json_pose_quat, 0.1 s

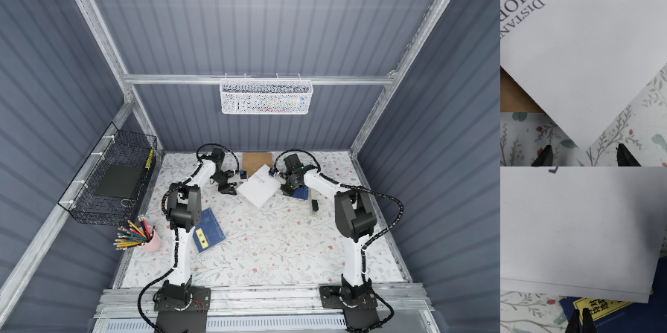R 453 -119 60, 32 19 -93, 82 -55 18, 0. L 450 125 63, 0 -52 -86, -100 -1 0, 51. Camera -98 55 913, 63 -1 -78, -1 -100 0
{"right": {"position": [0.453, -0.119, 0.060], "rotation": [0.003, -0.859, -0.475, -0.190], "gripper": 0.000}, "left": {"position": [0.450, 0.125, 0.063], "rotation": [0.188, 0.685, -0.678, 0.190], "gripper": 0.051}}

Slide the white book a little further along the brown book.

{"right": {"position": [0.453, -0.122, 0.050], "rotation": [0.004, -0.859, -0.476, -0.189]}, "left": {"position": [0.451, 0.127, 0.046], "rotation": [0.195, 0.688, -0.675, 0.184], "gripper": 0.052}}
